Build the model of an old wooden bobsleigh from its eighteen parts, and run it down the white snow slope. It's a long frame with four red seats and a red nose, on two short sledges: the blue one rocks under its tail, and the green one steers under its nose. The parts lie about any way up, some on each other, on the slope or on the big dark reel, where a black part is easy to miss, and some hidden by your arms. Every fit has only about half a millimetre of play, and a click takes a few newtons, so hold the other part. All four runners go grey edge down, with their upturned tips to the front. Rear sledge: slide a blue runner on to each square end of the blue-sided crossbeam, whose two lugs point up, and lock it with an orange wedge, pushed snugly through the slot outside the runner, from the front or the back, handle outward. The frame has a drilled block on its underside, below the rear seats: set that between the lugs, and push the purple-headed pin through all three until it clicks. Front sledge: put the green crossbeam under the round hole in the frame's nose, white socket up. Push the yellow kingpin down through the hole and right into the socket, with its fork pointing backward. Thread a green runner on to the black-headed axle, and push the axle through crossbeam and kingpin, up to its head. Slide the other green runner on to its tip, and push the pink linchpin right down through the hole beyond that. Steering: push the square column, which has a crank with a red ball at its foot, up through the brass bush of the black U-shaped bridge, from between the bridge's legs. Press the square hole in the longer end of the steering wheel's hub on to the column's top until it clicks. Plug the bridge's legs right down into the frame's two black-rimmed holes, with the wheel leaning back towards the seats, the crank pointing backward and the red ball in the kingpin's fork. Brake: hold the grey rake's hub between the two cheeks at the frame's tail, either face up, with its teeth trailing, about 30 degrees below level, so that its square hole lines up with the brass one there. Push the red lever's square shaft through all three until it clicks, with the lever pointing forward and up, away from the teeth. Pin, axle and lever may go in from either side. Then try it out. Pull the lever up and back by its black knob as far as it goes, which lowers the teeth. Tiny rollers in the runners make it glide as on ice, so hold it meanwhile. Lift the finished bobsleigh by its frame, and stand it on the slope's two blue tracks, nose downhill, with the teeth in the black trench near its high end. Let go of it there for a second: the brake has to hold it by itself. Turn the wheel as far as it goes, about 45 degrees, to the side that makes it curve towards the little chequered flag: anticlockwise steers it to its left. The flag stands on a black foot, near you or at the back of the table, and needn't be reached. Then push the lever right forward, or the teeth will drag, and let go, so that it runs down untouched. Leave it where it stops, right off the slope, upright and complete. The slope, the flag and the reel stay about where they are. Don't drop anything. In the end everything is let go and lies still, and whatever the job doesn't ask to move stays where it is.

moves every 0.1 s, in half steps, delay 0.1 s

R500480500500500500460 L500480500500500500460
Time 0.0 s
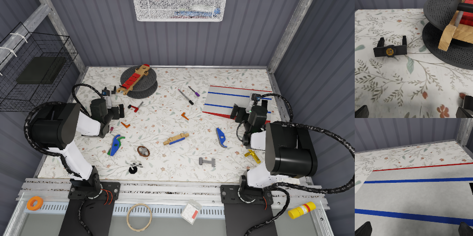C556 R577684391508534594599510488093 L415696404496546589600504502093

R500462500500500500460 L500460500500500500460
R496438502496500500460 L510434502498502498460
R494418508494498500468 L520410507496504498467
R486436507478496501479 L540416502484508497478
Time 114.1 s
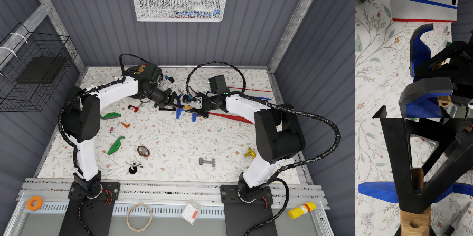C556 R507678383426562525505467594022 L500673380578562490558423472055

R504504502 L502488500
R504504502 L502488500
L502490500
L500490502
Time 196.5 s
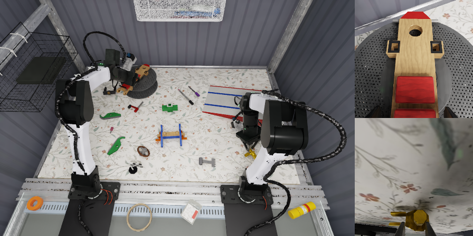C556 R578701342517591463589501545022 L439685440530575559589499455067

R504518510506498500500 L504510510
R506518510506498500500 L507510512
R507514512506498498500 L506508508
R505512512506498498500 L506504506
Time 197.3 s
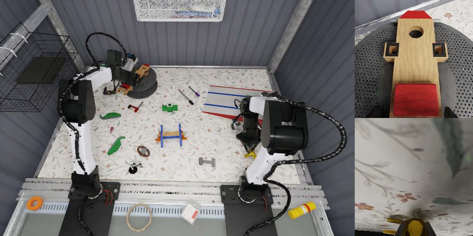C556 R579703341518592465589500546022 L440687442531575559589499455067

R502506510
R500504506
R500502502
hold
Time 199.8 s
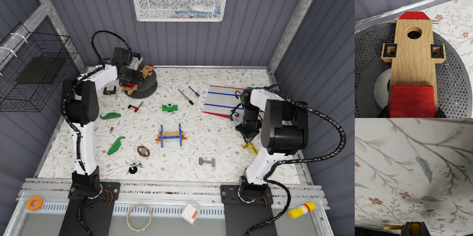C556 R575697351511596473587504549012 L448684439528577556591497458048

R436468549512482534490 L538434454502482496490
R440470547511484532490 L530446457500484496490
R434470555514482533490 L532456449498484496490
R429470557516480535490 L535464442498482494490
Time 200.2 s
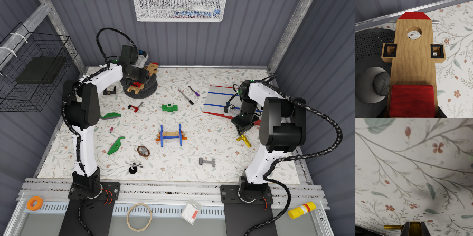C556 R568694359500598478582512556012 L457678435527577558593496463048

R436472551515482531490 L526472447496484496490
R430468555518482533490 L528470445498484496490
R427464559520480537490 L528466447500482494490
R432468555520482533490 L518468451500484496490
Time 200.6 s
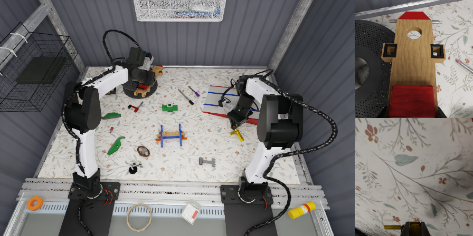C556 R561692366489598483575520563012 L464677428525578558595493469048

R428464555522480535490 L524466449502484494490
R423462560524478537490 L524468445502482494490
R431464557522482533490 L514472451502482496490
R425460561524480535490 L518468449504482494490
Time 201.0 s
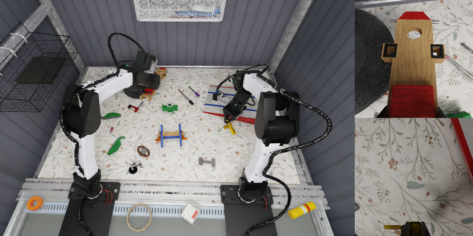C556 R553689373477596488566525571012 L471676421523578558596491474048

R419458562526478537490 L518468447506480494490
R428460553524480533490 L508472456506484496490
R422454556528478537490 L514468455508484494490
R419450558530476539490 L514468453508482492490
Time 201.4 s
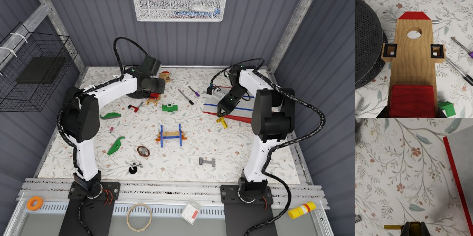C556 R545687380466594492557528578012 L476675414521578558597489479048

R428454553526480535490 L502470462508482494490
R420448554528478537490 L510470456508482492490
R414444554530476541490 L510470454510480490490
R405436558534472545490 L511474443510480490490
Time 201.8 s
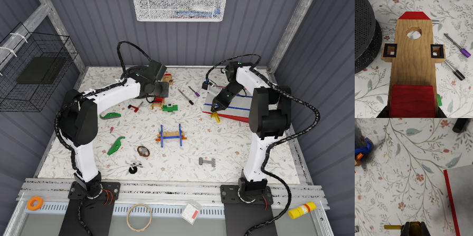C556 R537684386455589495546528584012 L480675407520578560598486485048

R399432561536470548490 L515474439512480489490
R398430557536468550490 L513472441511478487490
R400428553538468550490 L507474444513476485490
R402426546538468550490 L502480446513476485490
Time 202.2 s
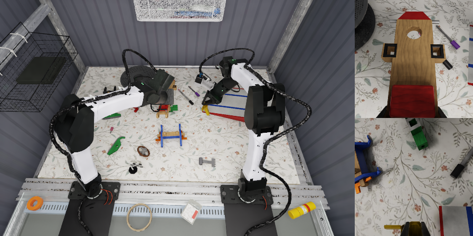C556 R527680392443582498532525591012 L485674398520576562598483489048

R402424542538466550490 L500484446513476485490
R404426538538466550490 L498490448513476485490
R405430534538466552490 L496496450513476483490
R413436526536470548490 L492504456513478485490
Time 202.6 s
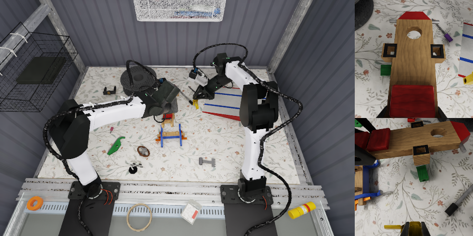C556 R515676398428569498513517598012 L490676387519573565597477497048

R423436522534472547490 L488508464513480485490
R439438519530478539490 L487500481514482489490
R453440516525484531490 L484500493512486491490
R462442512521488525490 L484498501512488491490
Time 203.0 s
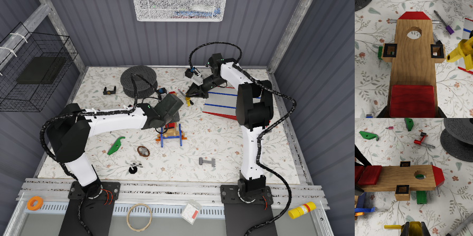C556 R508675400420560496502510599012 L491680380519571567596474501048

R466446510519490523490 L482504501510490496490
R468448507517490521490 L482506497508492498490
R470450507515492519490 L486506497508494500490
R472452505513492517490 L484504499508494500490
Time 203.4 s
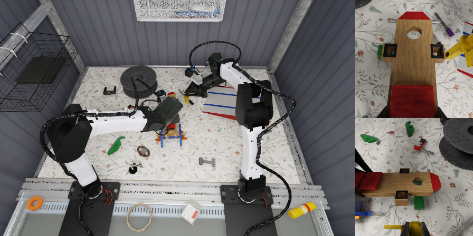C556 R506673401418557496499506600012 L491682380519569570595470504048

R472454507513492517490 L482506499506494502490
R474454505513492517490 L482510501506494502490
R478460503511494516490 L480516499504494504490
R486472501506496510490 L480516499504496504490
